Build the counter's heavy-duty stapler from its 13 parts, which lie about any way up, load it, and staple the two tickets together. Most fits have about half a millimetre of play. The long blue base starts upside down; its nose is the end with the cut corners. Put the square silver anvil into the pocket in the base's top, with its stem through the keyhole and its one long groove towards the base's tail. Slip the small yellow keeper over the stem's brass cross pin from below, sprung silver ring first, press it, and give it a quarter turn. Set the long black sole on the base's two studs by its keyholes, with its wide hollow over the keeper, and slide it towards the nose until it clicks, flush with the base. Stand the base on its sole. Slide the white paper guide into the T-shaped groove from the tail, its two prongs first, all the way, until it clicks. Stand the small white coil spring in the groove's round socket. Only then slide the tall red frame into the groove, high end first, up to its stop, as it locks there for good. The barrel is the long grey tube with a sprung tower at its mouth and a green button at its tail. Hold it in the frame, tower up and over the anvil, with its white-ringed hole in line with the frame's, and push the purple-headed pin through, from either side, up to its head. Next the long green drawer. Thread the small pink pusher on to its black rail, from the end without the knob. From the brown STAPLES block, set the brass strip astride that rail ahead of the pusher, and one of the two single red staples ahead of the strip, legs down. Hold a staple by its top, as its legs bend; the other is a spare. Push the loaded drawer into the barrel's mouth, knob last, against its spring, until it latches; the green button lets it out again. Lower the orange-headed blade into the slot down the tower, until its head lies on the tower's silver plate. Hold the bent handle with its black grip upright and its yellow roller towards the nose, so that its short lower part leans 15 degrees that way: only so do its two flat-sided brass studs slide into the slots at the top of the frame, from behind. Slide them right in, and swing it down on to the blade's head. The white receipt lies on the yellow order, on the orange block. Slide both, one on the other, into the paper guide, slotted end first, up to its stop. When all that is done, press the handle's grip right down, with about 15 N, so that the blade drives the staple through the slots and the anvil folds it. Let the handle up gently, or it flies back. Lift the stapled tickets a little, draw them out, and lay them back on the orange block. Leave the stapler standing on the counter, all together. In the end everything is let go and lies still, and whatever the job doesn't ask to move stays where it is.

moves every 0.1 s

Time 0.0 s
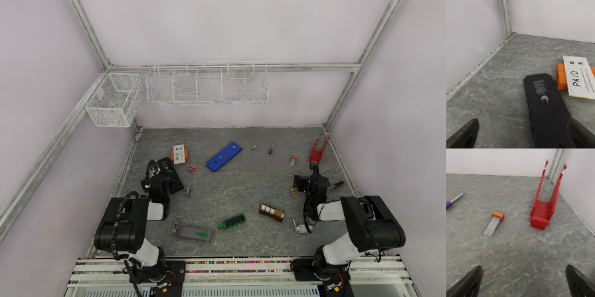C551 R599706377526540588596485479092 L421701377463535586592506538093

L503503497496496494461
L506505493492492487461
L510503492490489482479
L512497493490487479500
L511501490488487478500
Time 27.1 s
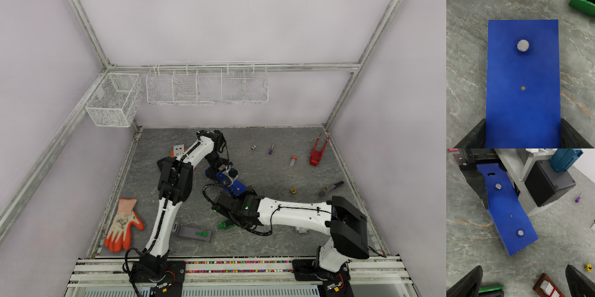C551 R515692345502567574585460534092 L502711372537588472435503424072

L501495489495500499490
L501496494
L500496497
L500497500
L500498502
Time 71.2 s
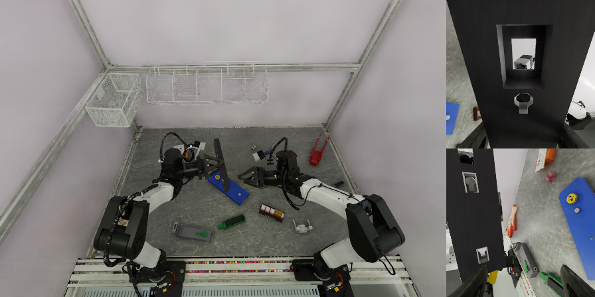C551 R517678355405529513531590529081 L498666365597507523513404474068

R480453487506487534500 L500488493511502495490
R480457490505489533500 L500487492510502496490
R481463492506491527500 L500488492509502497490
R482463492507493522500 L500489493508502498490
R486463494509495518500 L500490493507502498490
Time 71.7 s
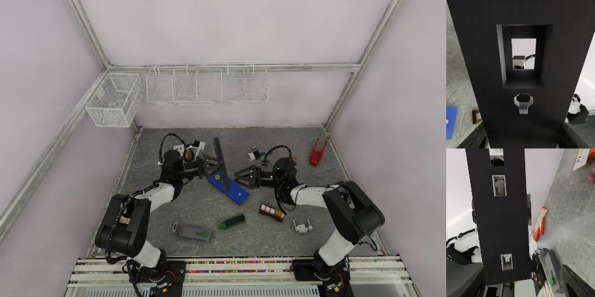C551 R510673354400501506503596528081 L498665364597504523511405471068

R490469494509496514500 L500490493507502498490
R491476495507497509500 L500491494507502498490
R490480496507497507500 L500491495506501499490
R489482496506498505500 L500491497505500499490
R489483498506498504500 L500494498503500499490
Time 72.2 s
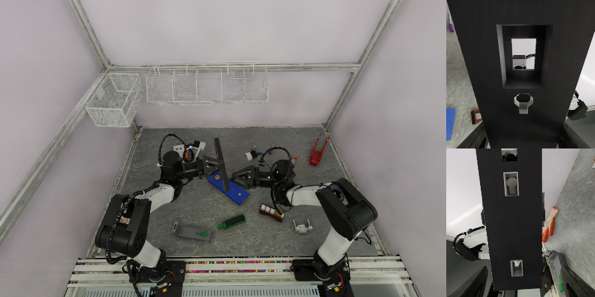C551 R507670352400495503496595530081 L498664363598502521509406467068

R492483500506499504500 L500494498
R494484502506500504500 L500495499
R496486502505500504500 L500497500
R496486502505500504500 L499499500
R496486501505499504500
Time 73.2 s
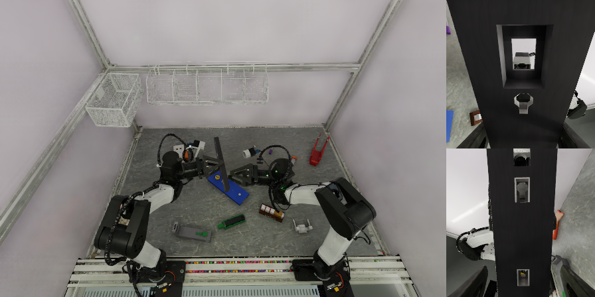C551 R505666353400491502492594534081 L498663363598501521508407465068

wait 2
R495500501
R491500502499501500500
R489500503
R490502505
R492504505
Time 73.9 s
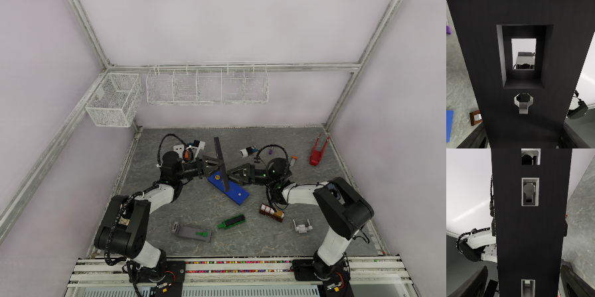C551 R502665353401490502491593536081 L498663363598501521508407465068

R492504504498501498500
R491504502
R492505502499500498500
R494505502
R497505502
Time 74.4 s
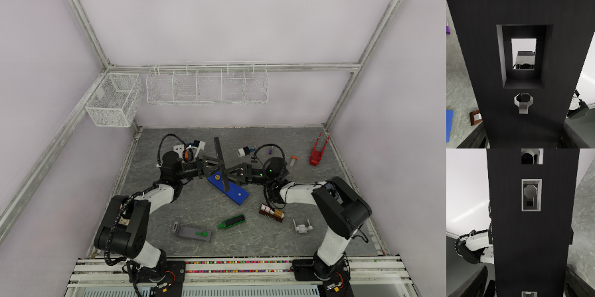C551 R499664353401490501491593535081 L498663363598501521508407465068

R499505503
R499506503
R499505502
R499505502
R500504501
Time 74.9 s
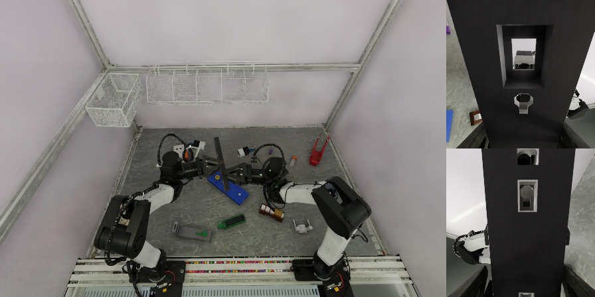C551 R499665353400491502492593535081 L498663363598501521508407465068

R500502501
hold
hold
hold
hold
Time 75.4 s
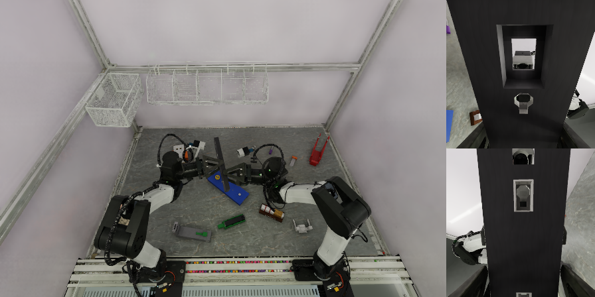C551 R499666353400491502493594535081 L498663363598501521508407465068

R500500500500500500460
R500500500500500500460
R500500500500500500460
R500500500500500500460
R500500500500500500460
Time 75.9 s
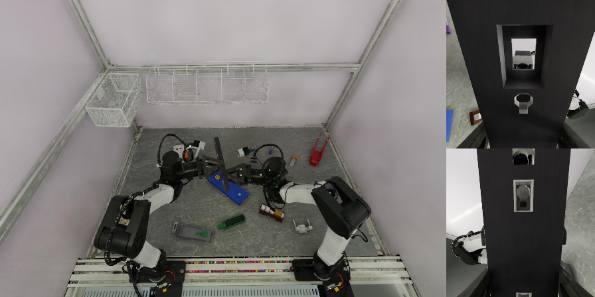C551 R499666353400491502493594535068 L498663363598501521508407465068

hold
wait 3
L500500500500500500519
L500500500500500500519
L500500500500500500517
R501497500
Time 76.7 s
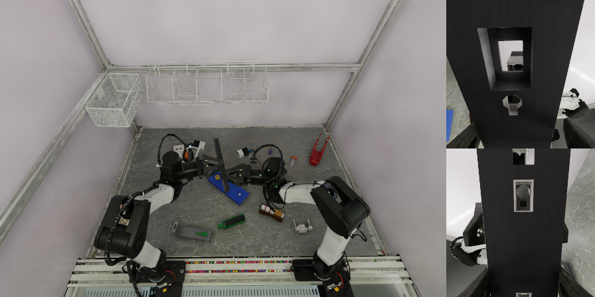C551 R499667353400493502494594533068 L498663363598501521508407465085

R501494499
R501494499
R501494499 L490500497500501500500
R501494499 L481499493500502500500
R504495505504499495490 L477500491
R507495511507499487490 L478500491
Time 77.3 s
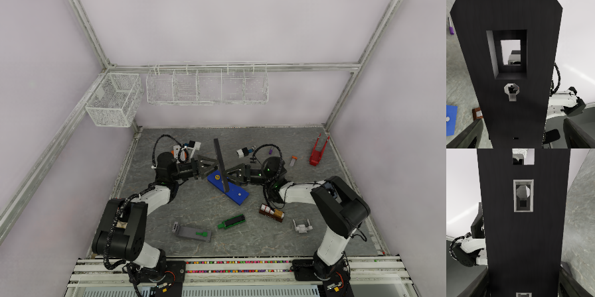C551 R499667354400493502494594533068 L494663362598500521508407465085

R507497515508499480490 L478497491498502500500
R508500515509499475490 L475493492497501500500
R504511507506498474490 L476479497497498500500
R502525499502497472490 L479471501496497500500
R503531494499497474490 L485470504495497500500
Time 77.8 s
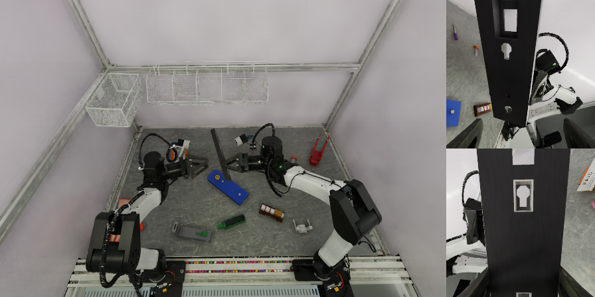C551 R499664363402519505519586547068 L484656360597500525509407463085

R503531493500497473490 L488466510496496500500
R500529493502496473490 L489466514495495500500
R497532492503496471490 L490472514496495500500
R496538491502496469490 L489477513497495500500
R497545488501497468490 L492488510497496500500
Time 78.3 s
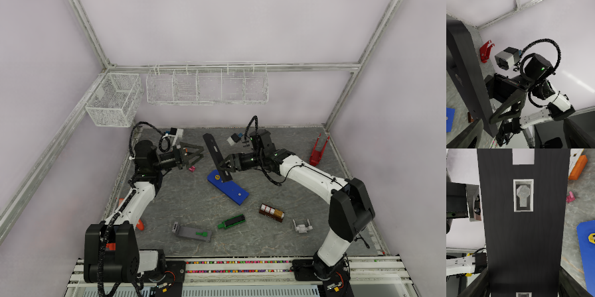C551 R497668363410544506540574554068 L481644363596500528511408464085

R497547487501498468490 L494494507497497500500
R497547486501498468490 L496496506498498500500
R496546486501499468490 L497495505
R494546485502500469490 L497494506
R495547484502501469490 L497494506
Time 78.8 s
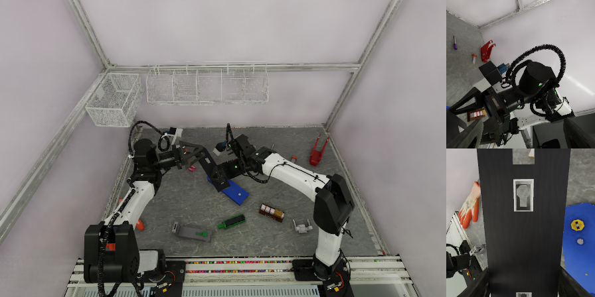C551 R491682360431572509562551560068 L480644364596501529511406466085

R494550483503501469490 L497495505
R494550483503502470490 L498498504
R500538487501502477490 L499501502
R502537487501503478490 L500501502
R500537487502503478490
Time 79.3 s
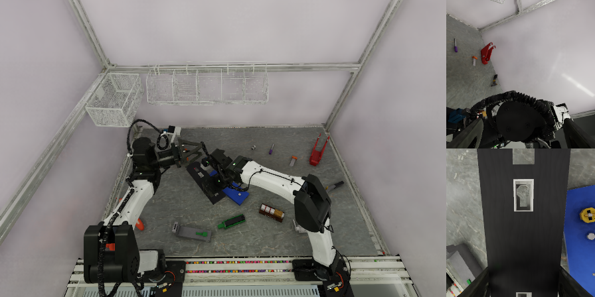C551 R484697354458589514573524564068 L479642365595501530512407466085

R499533489502503480490
R498538484501503480490
R499538481500503480490
R502533484501504482490
R502529486500503485490
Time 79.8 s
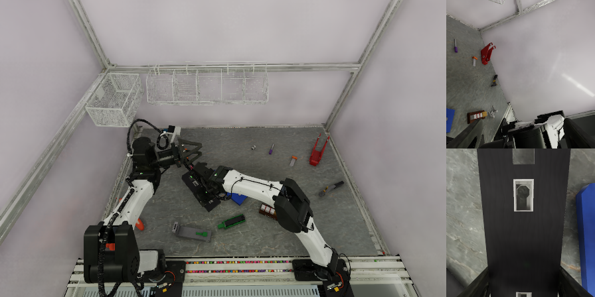C551 R478709350474595520574506567068 L479642365595501531512407466085

R504524487499503488490
R504520490498503491490
R506517491498503492490
R507516493497503494490
R507516494497503495490
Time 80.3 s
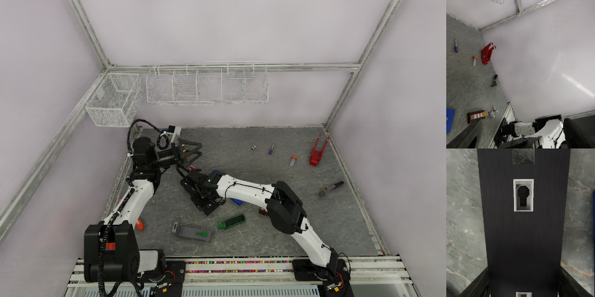C551 R476713348479595521574502567068 L479643365595501531512407466085

R507516495497504496490
R508517495497504495490
R509520494497503495490
R511522493496503494490
R512521492496503494490
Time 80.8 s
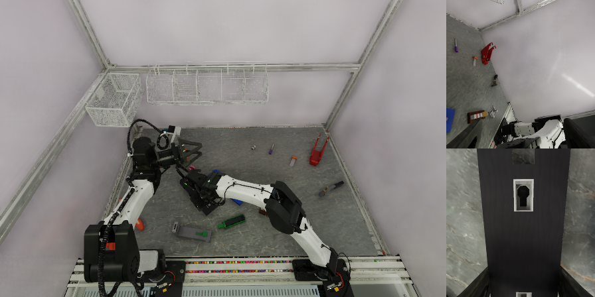C551 R475714349478595522574502567068 L479643365595501531512407466085

R513520492496503493490
R513519491496503493490
R513518491496503493490
R513517491496503494490
R513517491496503494490
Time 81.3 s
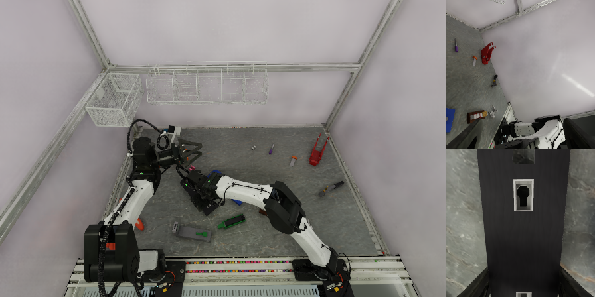C551 R476716349479595522575501566068 L479643365595501531512407466085

R512516492496502494490
R508510494497501495490
R506505496498501497490
R504501498
R503500499
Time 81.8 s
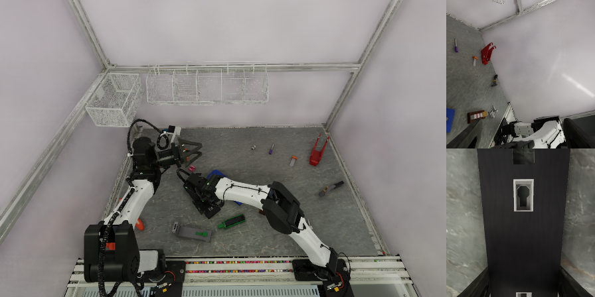C551 R478719347483597520576500565068 L479643365595501531512407466085

hold
hold
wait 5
R501499499500500499518
R501500499500500499518
R501499499500500499517
